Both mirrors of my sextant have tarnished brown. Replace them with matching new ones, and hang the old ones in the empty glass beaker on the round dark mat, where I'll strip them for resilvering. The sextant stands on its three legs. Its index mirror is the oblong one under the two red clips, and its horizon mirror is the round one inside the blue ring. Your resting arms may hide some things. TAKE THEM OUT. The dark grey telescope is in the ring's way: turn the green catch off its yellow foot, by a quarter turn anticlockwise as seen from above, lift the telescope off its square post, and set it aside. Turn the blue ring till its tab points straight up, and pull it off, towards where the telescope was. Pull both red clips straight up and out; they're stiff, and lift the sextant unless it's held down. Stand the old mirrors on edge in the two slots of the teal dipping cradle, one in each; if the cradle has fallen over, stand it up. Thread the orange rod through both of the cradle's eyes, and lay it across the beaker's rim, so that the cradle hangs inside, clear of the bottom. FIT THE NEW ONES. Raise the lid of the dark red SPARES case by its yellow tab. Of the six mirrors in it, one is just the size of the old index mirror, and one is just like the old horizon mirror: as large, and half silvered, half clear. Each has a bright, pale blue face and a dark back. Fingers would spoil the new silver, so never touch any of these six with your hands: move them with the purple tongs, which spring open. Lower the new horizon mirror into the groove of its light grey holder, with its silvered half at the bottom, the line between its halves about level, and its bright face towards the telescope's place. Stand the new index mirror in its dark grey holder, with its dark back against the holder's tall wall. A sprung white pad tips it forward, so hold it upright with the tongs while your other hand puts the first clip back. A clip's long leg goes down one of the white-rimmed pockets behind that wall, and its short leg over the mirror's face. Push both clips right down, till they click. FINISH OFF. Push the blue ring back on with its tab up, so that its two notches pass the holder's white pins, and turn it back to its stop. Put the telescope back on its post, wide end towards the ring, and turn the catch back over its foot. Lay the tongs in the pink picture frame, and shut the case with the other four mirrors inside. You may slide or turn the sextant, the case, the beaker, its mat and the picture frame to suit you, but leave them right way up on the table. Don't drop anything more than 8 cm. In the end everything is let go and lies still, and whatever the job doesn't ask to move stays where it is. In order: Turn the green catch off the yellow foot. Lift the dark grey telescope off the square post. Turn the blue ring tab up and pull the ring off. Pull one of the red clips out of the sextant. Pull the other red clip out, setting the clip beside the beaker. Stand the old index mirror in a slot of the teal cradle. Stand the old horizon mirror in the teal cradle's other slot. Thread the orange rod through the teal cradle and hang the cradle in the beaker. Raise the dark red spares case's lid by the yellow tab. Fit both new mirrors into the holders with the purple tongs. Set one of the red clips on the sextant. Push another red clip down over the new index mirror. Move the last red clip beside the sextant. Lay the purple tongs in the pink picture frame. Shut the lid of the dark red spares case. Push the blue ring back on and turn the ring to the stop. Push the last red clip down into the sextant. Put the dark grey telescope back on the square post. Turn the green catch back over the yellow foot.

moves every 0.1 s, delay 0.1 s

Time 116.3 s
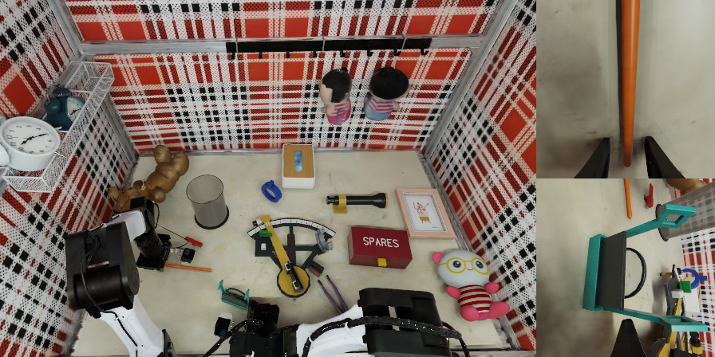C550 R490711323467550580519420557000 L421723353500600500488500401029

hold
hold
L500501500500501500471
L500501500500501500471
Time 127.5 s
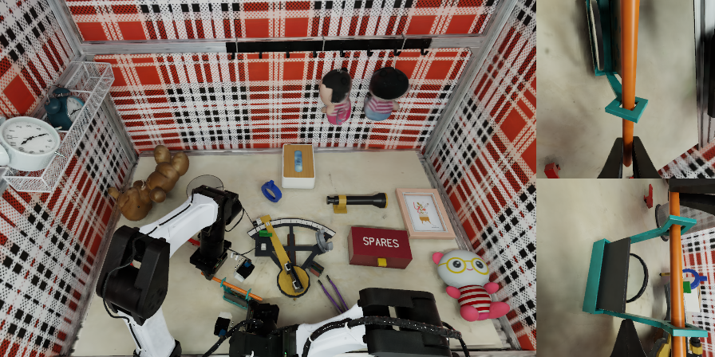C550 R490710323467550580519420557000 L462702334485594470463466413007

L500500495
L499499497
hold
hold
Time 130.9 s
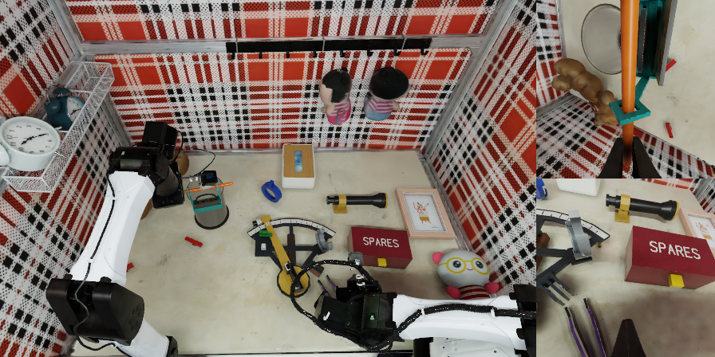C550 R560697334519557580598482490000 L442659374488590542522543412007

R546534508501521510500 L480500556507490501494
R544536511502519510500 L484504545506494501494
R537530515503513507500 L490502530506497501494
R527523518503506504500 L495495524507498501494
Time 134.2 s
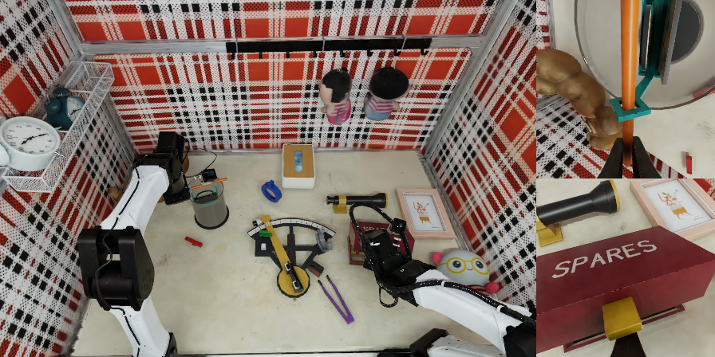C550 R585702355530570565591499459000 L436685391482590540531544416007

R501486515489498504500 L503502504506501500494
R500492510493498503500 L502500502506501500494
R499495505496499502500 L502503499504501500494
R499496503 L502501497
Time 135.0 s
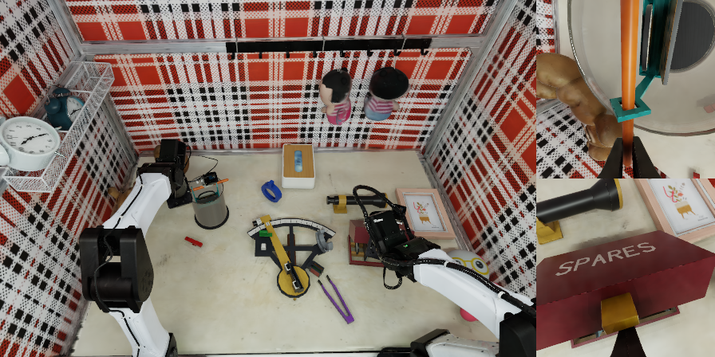C550 R585699358527578556592496461000 L436688393482587546531549419007

R500496504 L502500494
R500499502 L502500494
L502500495
L501500496
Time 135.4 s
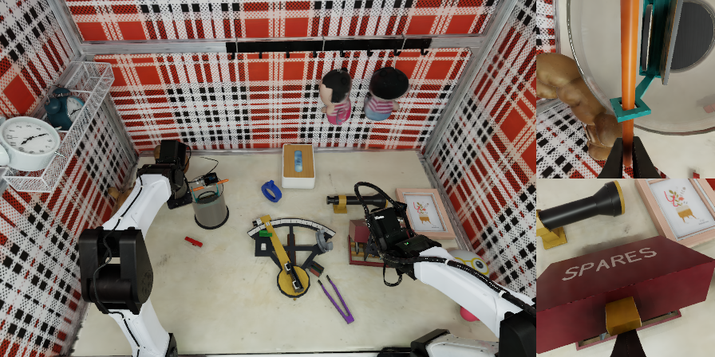C550 R585698360526578556592497461000 L436688393482587546531550419007

L501500497
L501500497
L500500497
L500500498
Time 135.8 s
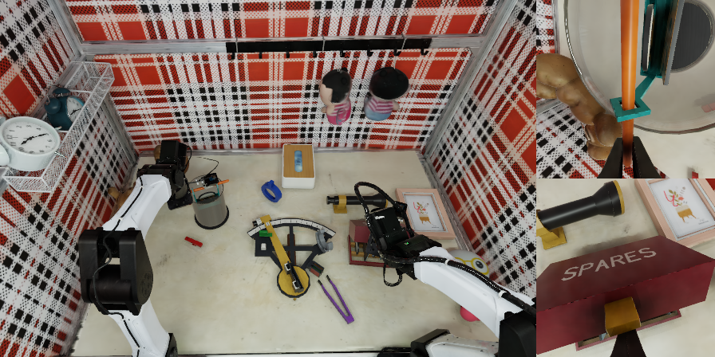C550 R585698360526578556592497461000 L437688392482587546531549419007

hold
hold
hold
R500496505499500501500 L500501500500501500516
R501493510497500502500 L500500500500500500516
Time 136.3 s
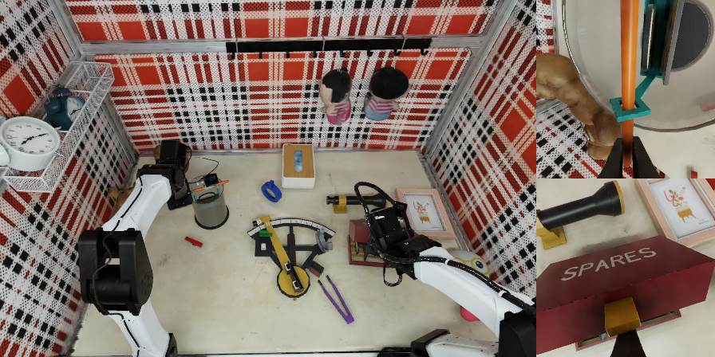C550 R585698360526578556592497461000 L437688392482587546531549419008

R502490516494500503500 L500500500500500500513
R502490518491499503500
R501493519488497504500
R501496519485496504500
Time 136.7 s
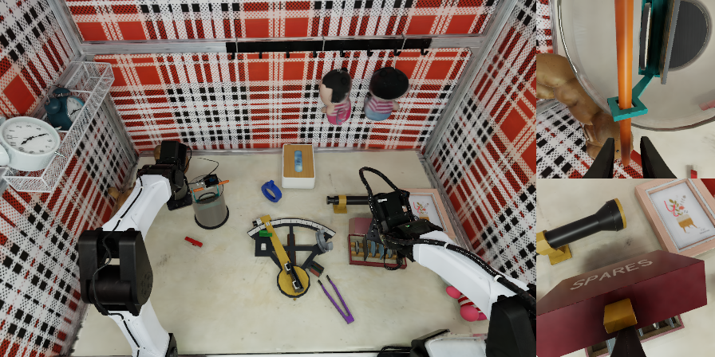C550 R586693367525581553591500458000 L437688392482587545530549418022

R501499519484496504500
R501502519483496505500
R500506516483496505500 L502491497
R500508514483496505500 L503483492
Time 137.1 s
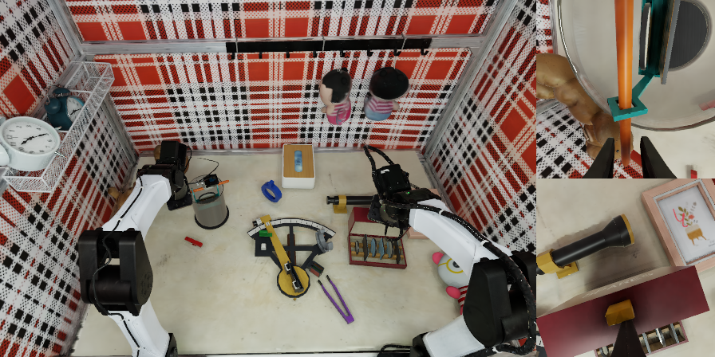C550 R587690378521587544591500458000 L437688392482587545530549418022

R499510510484496504500 L504477489
R499511506485496504500 L505473488
R498511498488496502500 L503479493
R498509491491497501500 L501488497
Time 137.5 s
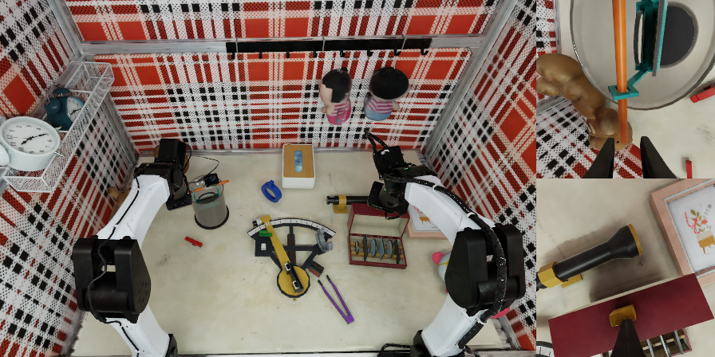C550 R588691386516592535591500458000 L438683388483587546529549418022

R497507488493497500500 L499496499
R498506489494497500500 L499498500
R498505491495497500500 L499498502
R498505492496497500500 L499497502
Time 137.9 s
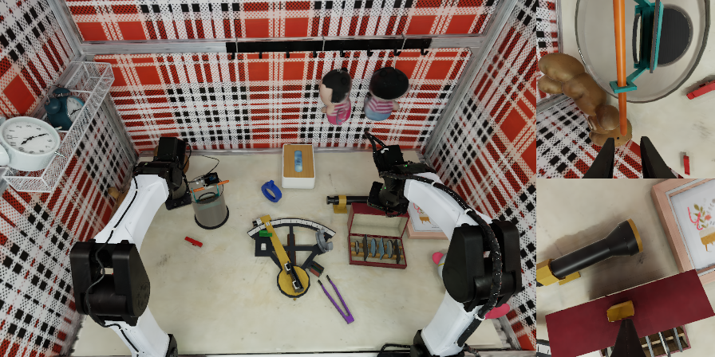C550 R588692385515593532591499459000 L438681387483587546529549418022

R498504493497498500500 L499498503
R499504495 L499499502
R499503496
R500503497 L499502501
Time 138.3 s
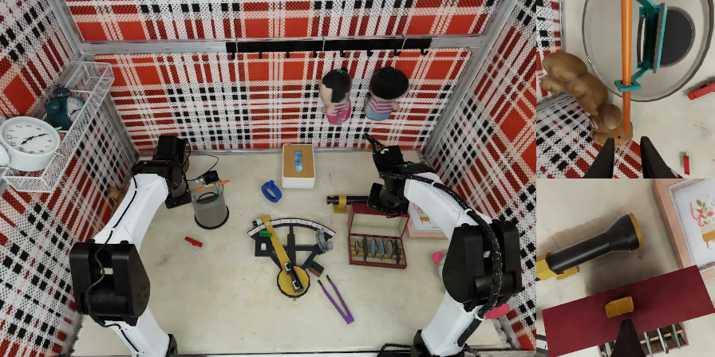C550 R588693384515594530592498461000 L439680388483587546531549419022

R500502497 L500502501
R501502498 L500502501
R500502498 L500503501
L500503500
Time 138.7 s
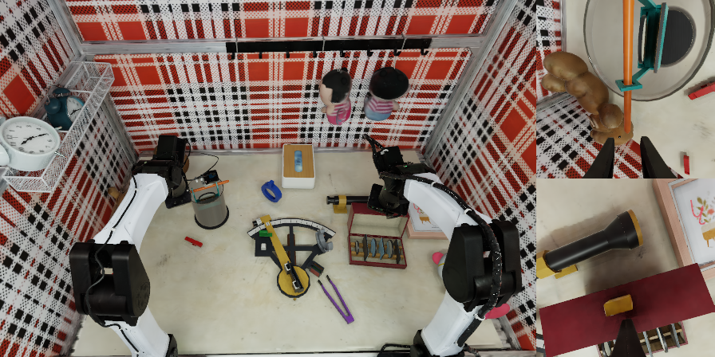C550 R588693384515594529592498461000 L438680388483587546531550419022

L500503500
L500503500
R500498501 L500503500
R500498501
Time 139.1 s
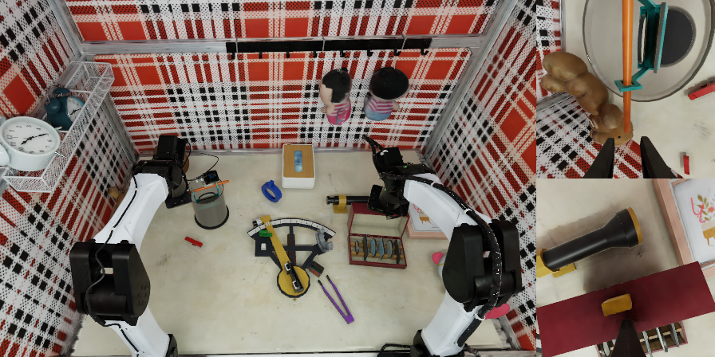C550 R588694383515595529592497461000 L438680388483587546531549419022

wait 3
R500498501
R498491493
R496483485
R483473473502495499540
R469465465504491499540
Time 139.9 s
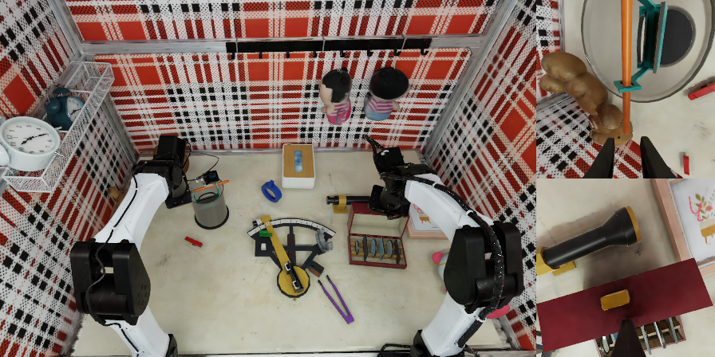C550 R587692381515595529592498461006 L438680388483587546531549418022

R456467457506484497532
R453473453507482496508
R457485450507480495500
R460492450508480496500
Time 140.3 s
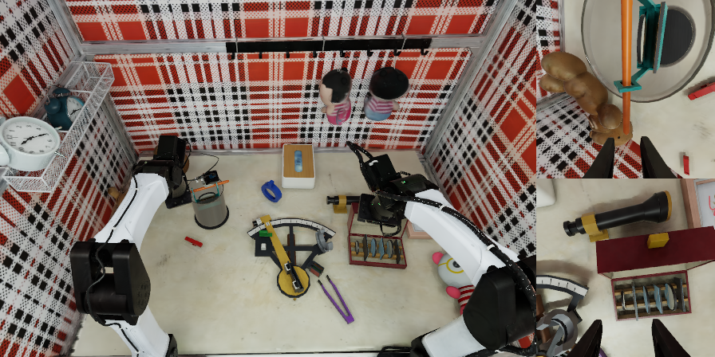C550 R572682368508592539598500480045 L438680388483587546531549418022

R465502452509480496500
R467507456511480498500
R470515460513480499500
R472521462514480501500
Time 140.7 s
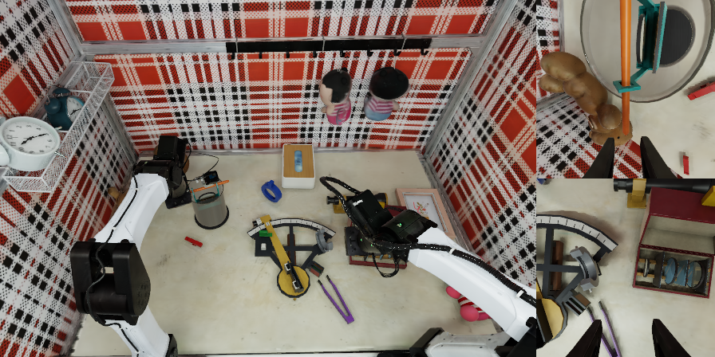C550 R559684349499589545600498506045 L438681388483587546531549418022

R475530464515480502500
R477535466515480504500
R481539473515482505500
R483540478514484507500
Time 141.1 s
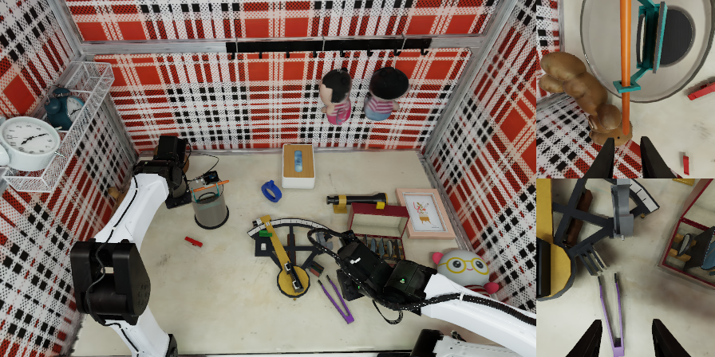C550 R553697332487586550595497531045 L438681388483587546531549418022

R485533490512489507500
R486525498511492507500
R486507507510497507500
R487497509508498506500
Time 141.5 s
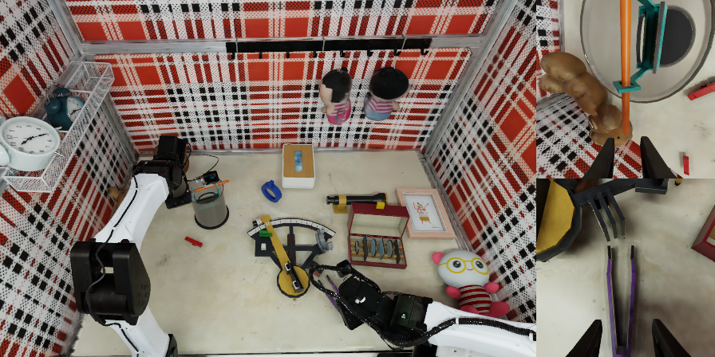C550 R552712325478582552590497543045 L438681388483587546531549418022

R489491509507500505500
R492493507505500503500
R496495505504500501500
R497496504504500500500
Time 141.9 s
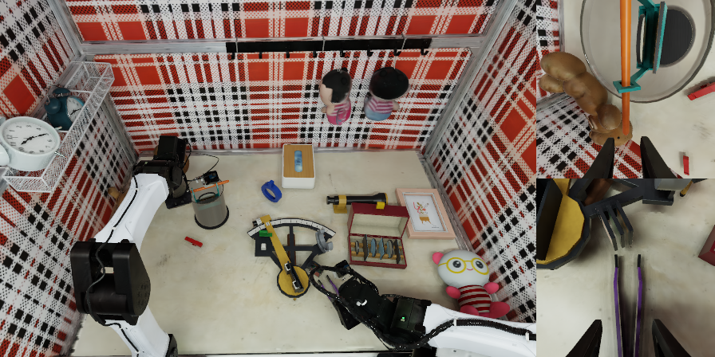C550 R550712326474579555590499544045 L438681388483587546531549418022

R498497503
R499498502
R500499502
hold
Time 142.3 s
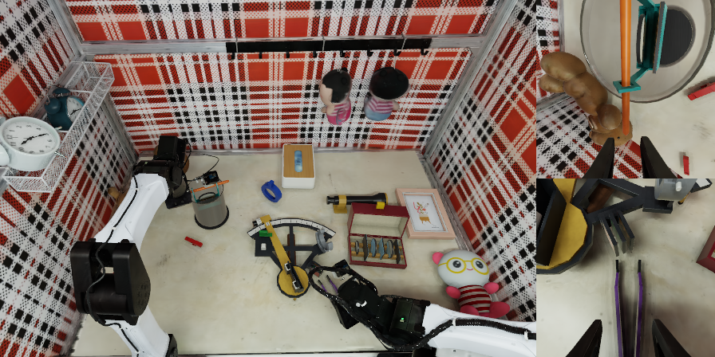C550 R549711327474578557590498544045 L438681388483587546531549418022

hold
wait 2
R500508502
R500516505
R500521506499501500500
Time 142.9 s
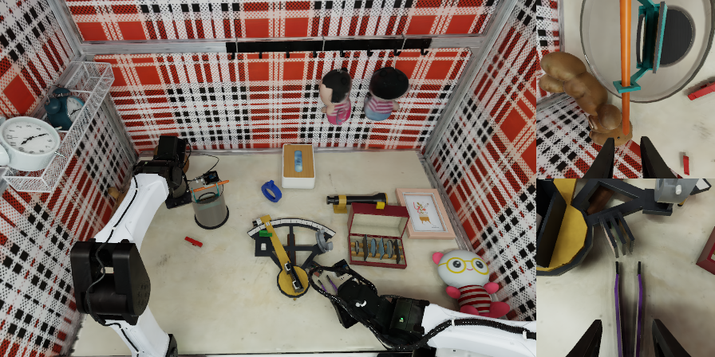C550 R549712327474577558590497544045 L438681388483587546531549418022

R498520506
R494514506500500504500
R491511505501500505500
R492506504500499505500
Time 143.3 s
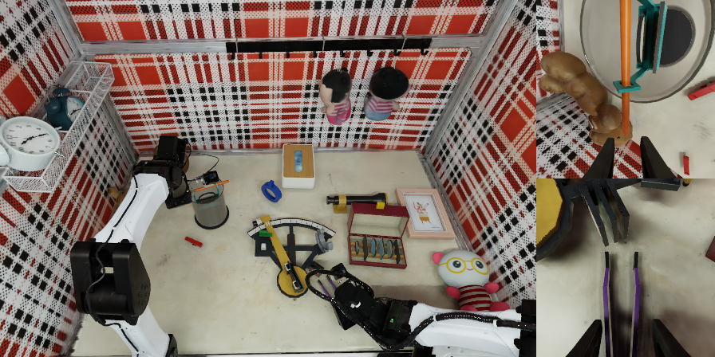C550 R550719328477579557590494543045 L438681388483587546531549418022

R493501502500499505500
R494498501500499505500
R496499500499499503500
R497500499498500503500
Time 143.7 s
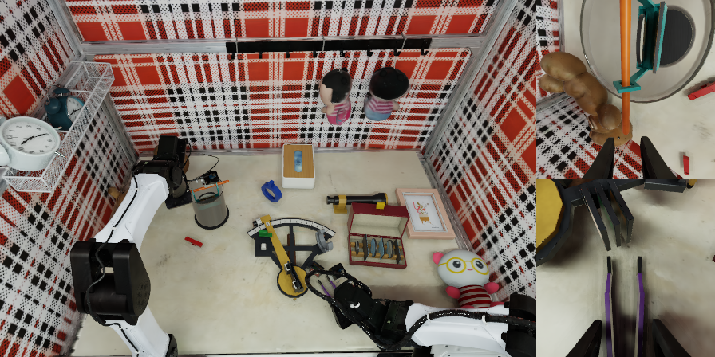C550 R549720329476577559590495544045 L438681388483587546531549418022

R498500499
R498500499
hold
hold
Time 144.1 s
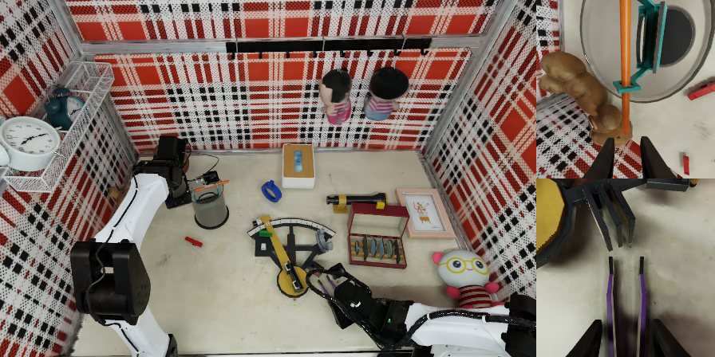C550 R548720329474578557590497544045 L438681388483587546530549418022

hold
hold
hold
R501500500500500500460
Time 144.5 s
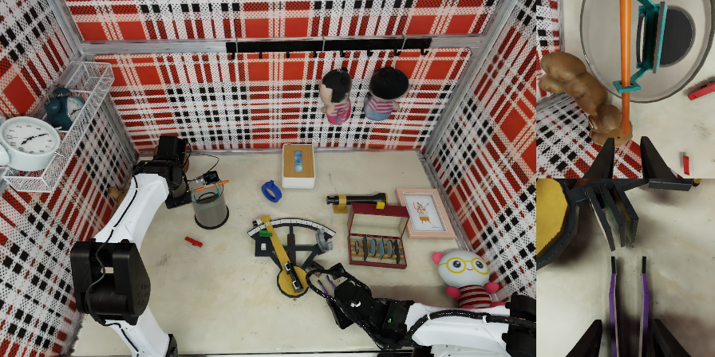C550 R548720329473578557590498544045 L438681388483587546530549418022

R501500500501500500460
R501500500500500500474
R501501500500500499485
R500500500500500499485
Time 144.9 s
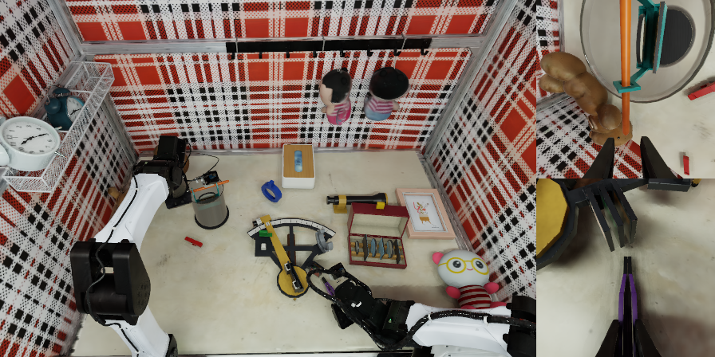C550 R548720329473578557590499544015 L438681388483587546530549418022

R500500500500500499485
R500490500
R500479501
R496464503
R492454506499500499490
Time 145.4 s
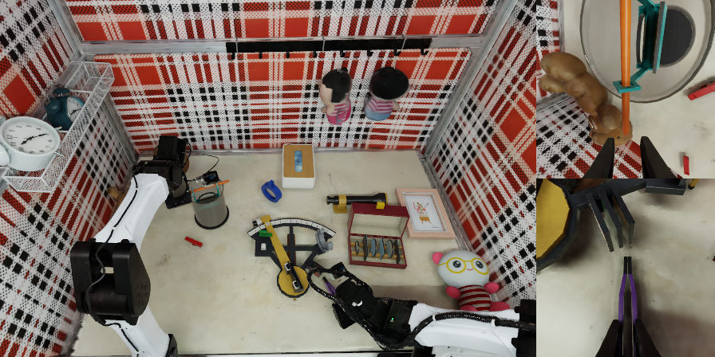C550 R548717329473577557590499544015 L438681388483587546530549418022

R499445503495500494490
R505436501492499491490
R517430498488500488490
R531435491484500484490
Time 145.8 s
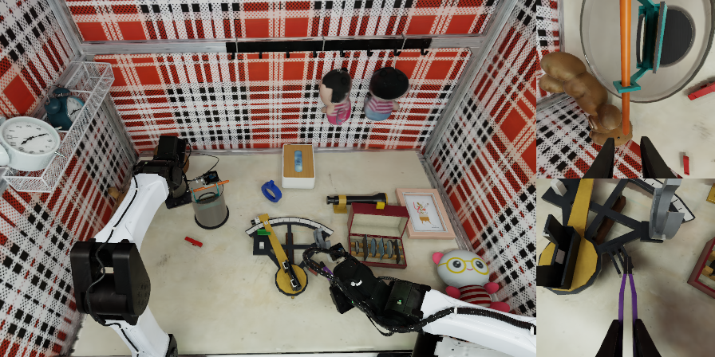C550 R545696333473578557590500543015 L438681388483587546530549418022

R546452486478501478490
R554463484473502475490
R555478491471505476490
R553485496470507479490
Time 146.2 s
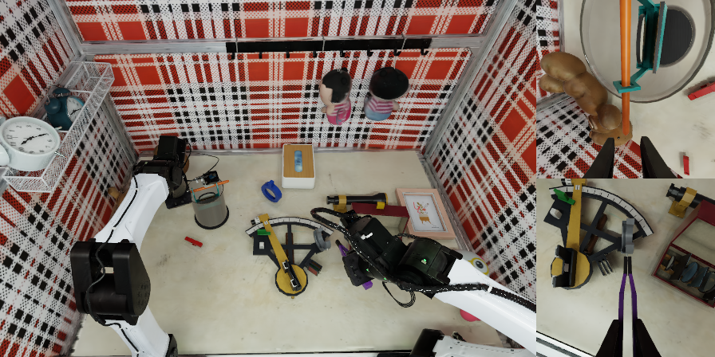C550 R554674336487587547593495536015 L438681388483587546530549418022

R551496505472510485490
R547501513474512490490
R546509519479515496490
R544514523483516500490
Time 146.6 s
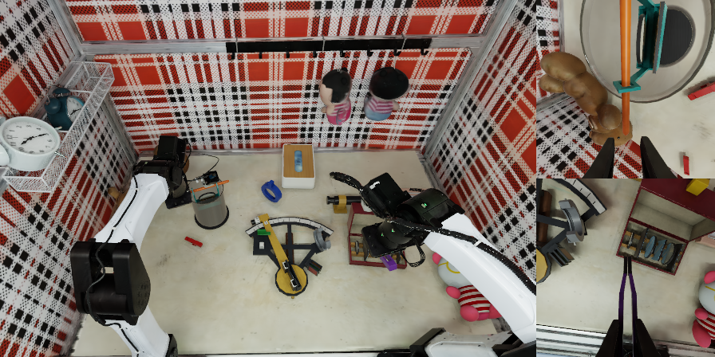C550 R570672344506597525597489520015 L438681388483587546530549418022

R545523521489518504490
R544529521493518507490
R534540514497515508490
R524551507498511508490
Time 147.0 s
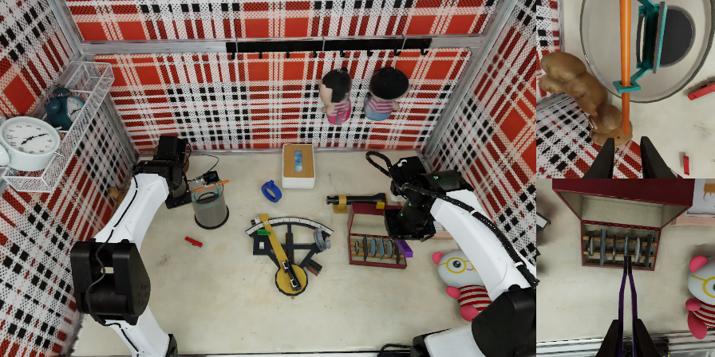C550 R588679352508599513600492495015 L438681388483587546530549418022

R510550501499504506490
R501540501501500505490
R497521505503498503514
R497509505503498503507
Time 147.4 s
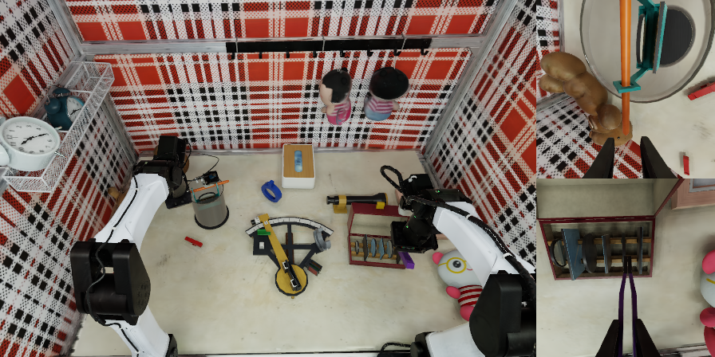C550 R593695351505599509599496487016 L438681388483587546530549418022

R497501504502498502500
R498500500500499502495
R498501497
R498501496
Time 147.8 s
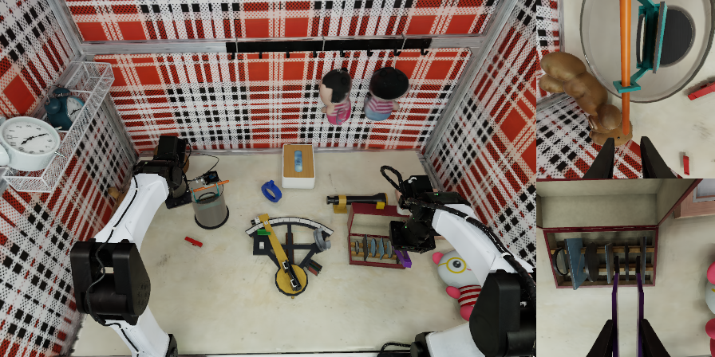C550 R593696353504599513599498487025 L438681388483587546530549418022

R498501496
R499501496
R500501496
R500501496
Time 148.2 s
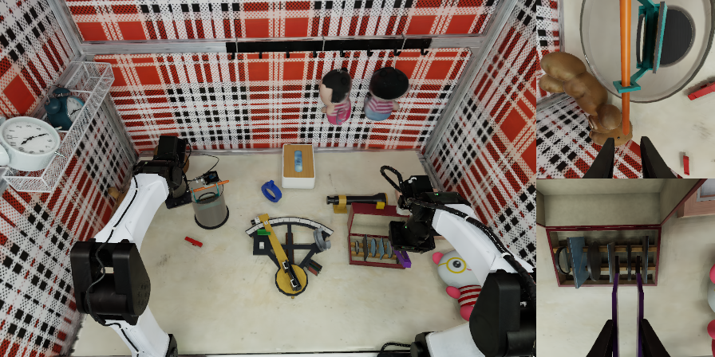C550 R592696353503599513599499488024 L438681388483587546530549418022

R500501498
hold
hold
hold
